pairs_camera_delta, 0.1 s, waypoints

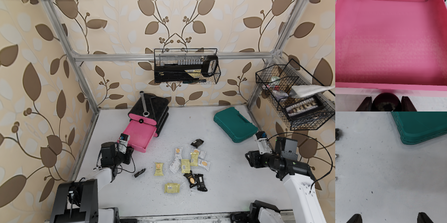R 403 205 758, -8 7 99, 99 -9 8, 55. L -209 206 879, 28 -17 95, 95 23 -24, 29. Camera 870, 0 -69 -72

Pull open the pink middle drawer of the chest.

R: position x=+0 y=+0 z=+0 rotation rx=-0.2 ry=+0.1 rz=-0.3 grip=+1 | L: position x=-2 y=+5 z=-8 rotation rx=+0.7 ry=+0.7 rz=+0.8 grip=-2
